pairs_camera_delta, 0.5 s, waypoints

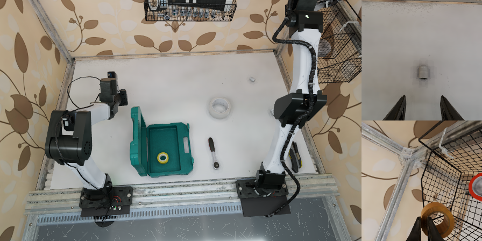R 442 -427 795, 49 -57 66, 36 82 44, 8. L -287 -120 1024, -8 -34 94, 99 -9 5, 44. Camera 917, 0 -49 -87

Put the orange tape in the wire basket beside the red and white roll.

R: position x=+7 y=+14 z=+18 rotation rx=-4.3 ry=-3.1 rz=+2.2 grip=-4 | L: position x=+0 y=+0 z=+0 grip=+1
